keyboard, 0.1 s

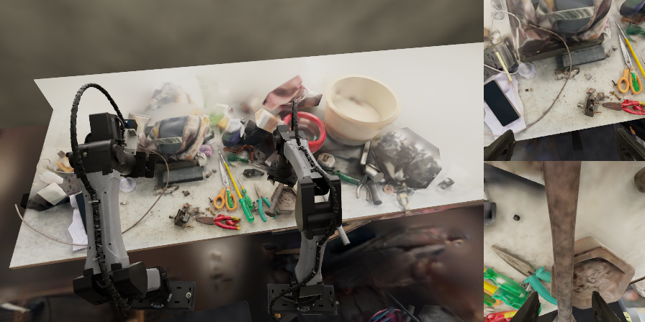R 154 885 511, 1 100 -3, 92 -2 -39, 50. L -281 665 440, -1 87 49, 100 2 -2, 93. Camera 972, 1 82 57, 100 -2 0

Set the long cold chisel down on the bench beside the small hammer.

R> f2 s1 x1
